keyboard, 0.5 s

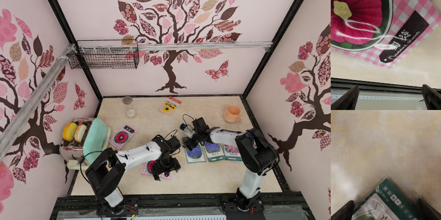R 134 873 469, -43 86 29, 58 1 81, 93. L 6 830 248, 19 96 -23, 91 -8 40, 94. Camera 888, -1 77 64, 100 1 0

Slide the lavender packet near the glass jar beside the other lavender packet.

R> a10 r23 w10 i2 j1
